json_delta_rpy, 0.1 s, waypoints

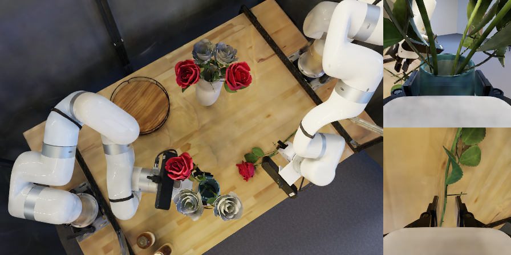R -226 -202 61, 42 -15 -89, 89 23 39, 26. L -204 123 183, -65 -76 -3, -76 65 0, 78. Camera -252 230 1258, 23 -15 -96, -55 -84 0

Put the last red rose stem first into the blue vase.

{"right": {"position": {"x": 4.0, "y": 0.8, "z": -8.0}, "rotation": {"roll": -0.4, "pitch": 0.3, "yaw": 0.4}, "grip": 0.31}, "left": {"position": {"x": 0.5, "y": 0.0, "z": 0.0}, "grip": 0.75}}
